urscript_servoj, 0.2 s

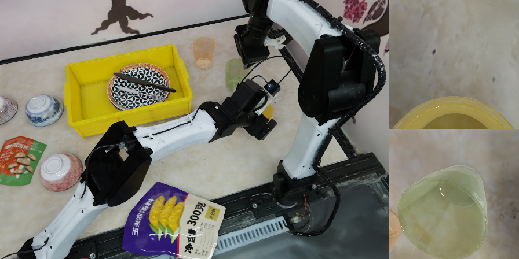R joints -1 101 92 -66 0 90, 382 -317 157, 24 0 -97, -97 4 -24, 45. L joints -69 145 119 -12 1 0, 236 -326 66, 27 -74 -61, -94 -34 -1, 91. Camera -112 -12 711, 48 -15 -87, -29 -96 0
servoj([-0.0222, 1.7714, 1.6033, -1.1492, -0.0048, 1.5779]) # right
rq_move(131) # right
servoj([-1.2128, 2.5316, 2.0802, -0.2094, 0.0143, 0.0019]) # left
rq_move(4) # left

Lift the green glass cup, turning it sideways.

servoj([-0.0273, 1.8391, 1.5449, -1.1365, -0.0130, 1.5728]) # right
rq_move(128) # right
servoj([-1.2121, 2.4947, 2.0664, -0.2483, 0.0130, -0.0044]) # left
rq_move(2) # left
